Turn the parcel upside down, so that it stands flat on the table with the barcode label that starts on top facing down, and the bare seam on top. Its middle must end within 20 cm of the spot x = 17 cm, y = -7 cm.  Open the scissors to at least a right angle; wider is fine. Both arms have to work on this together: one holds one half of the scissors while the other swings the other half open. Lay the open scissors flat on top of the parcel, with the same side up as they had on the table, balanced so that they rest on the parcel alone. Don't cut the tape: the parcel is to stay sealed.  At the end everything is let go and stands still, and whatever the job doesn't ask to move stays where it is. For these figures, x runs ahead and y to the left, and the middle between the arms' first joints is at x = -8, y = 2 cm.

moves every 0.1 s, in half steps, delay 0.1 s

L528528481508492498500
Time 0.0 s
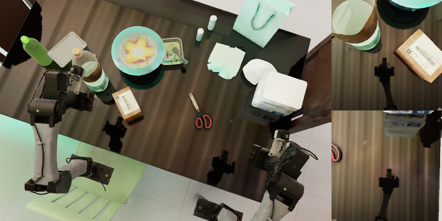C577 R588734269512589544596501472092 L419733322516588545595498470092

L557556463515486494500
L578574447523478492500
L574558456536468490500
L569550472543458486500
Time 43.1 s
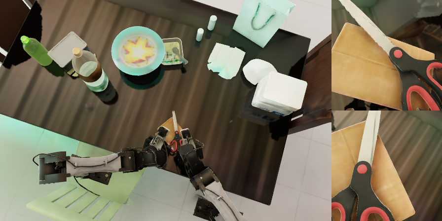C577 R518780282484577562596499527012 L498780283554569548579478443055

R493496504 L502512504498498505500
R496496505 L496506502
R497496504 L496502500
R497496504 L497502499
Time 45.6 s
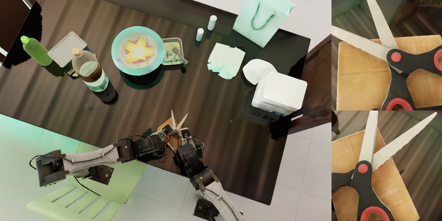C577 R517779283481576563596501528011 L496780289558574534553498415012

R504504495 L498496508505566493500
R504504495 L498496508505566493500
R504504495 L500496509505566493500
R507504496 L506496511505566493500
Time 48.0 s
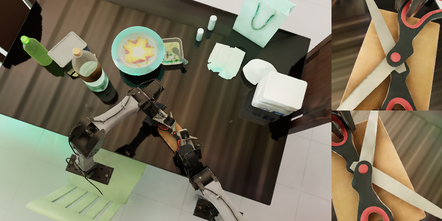C577 R516782282481577561596501529011 L498783301556572458442498419012

R500520504 L497510499497502495500
R500520504 L497510499497502495500
R502518504 L499508498497502495500
R504512503 L501504497497502495500
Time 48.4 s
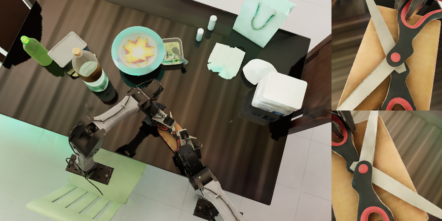C577 R516783282480576561596501530011 L498785301556572458442498419012

R505506502 L503498496497502495500
R505502502 L503496496
R505502502 L503496496
R505502502 L502496495
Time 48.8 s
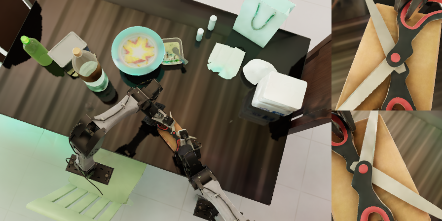C577 R516784283480576562596501529011 L498785302557571458441499419012

R504504500 L502498495
R504504500 L502498495
R504504500 L502498495
R504502500 L500498496
R504502498 L500498496
L500498496
R504502498 L500498496
R504502498 L500498496
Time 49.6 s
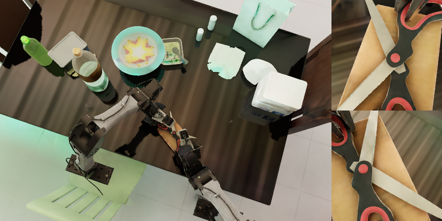C577 R516784283481576562596501529011 L498785302557570458441499419012

L500498496
L500498496
L500498496
L498498496
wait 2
R502502499500498500514 L498498496498500501514
R502502499500498500507 L498498496498500501506
R498502496500498500505
R497504495 L501502506
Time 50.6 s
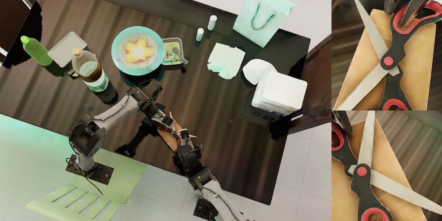C577 R516784283482575563596500527020 L497784300557569455441497420020

R496504493496496500500 L500504509505498502500
R496504493496494500500 L500504509505498502500
R494504494496494502500 L500504509505498502500
R495488491496496500500 L500488509
R497470490 L498472510
R502434474 L483434520
R504394461 L471396531
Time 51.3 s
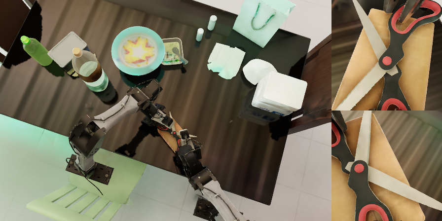C577 R517784282483576562596500527019 L497784300557569455441496420018

R510376438 L450374547506500499500
R519386415 L428374547
R520440426491498496500 L437414522
R522482452489502492500 L458454497497504504500
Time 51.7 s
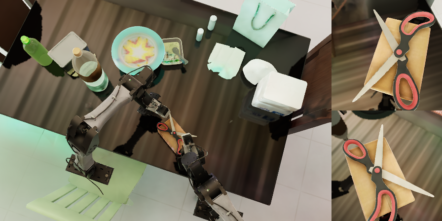C577 R517764276477572566596503529019 L492768310559569459443500418018

R516506475488504490500 L476482481496506505500
R510506485492502493500 L492484484
R505498493494502494500 L494484489
R502496495 L497484495
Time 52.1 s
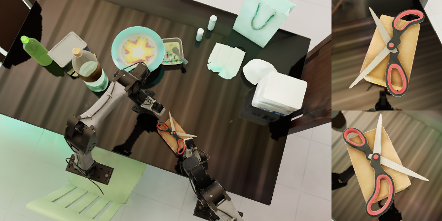C577 R520764271479575563596502529019 L487765309557570457442497418018

R501492497 L501484497
R500494500 L502486499
L502490499
L500494500
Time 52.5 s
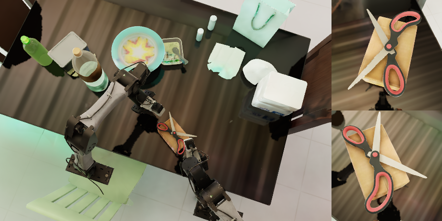C577 R520763271481576562596501528019 L487764309557569456441497419018

L500494500
L500496500
L500496500
L500496500
hold
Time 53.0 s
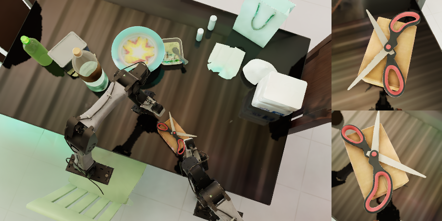C577 R520763271482576562596501528019 L487764309557570456441497419018

hold
hold
hold
hold
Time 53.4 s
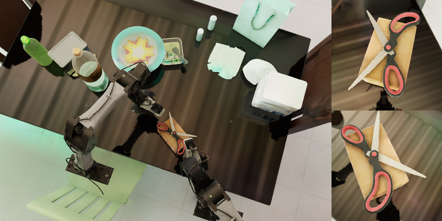C577 R520763271482576562596501528019 L487763309557570457441498419018

hold
hold
hold
hold
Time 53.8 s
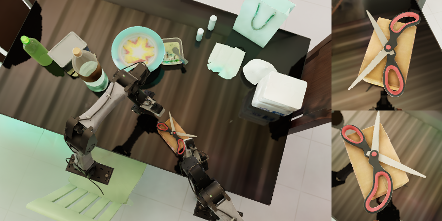C577 R520763271482576562596501528019 L487763309557570457441498419018

hold
hold
hold
hold
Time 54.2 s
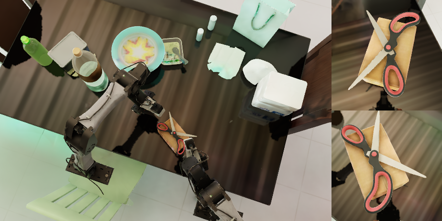C577 R520763271482576562596501528019 L487763309557570457441498419018

hold
hold
hold
hold
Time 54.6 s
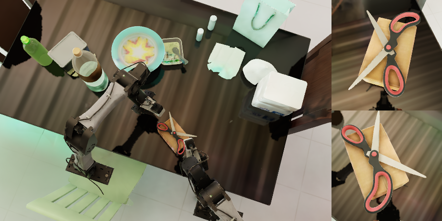C577 R520763271482576562596501528019 L487763309557570457441498419018

done
